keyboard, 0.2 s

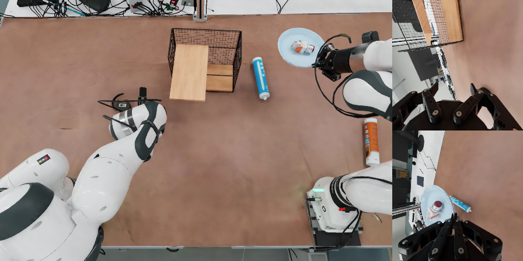R 430 727 523, -25 83 49, 38 55 -74, 4. L -248 906 495, -15 44 88, -22 86 -47, 89. Camera 1038, -1 94 35, 100 1 0

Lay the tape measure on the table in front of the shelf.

R> x4 L> a7 f1 w2 k4 q2
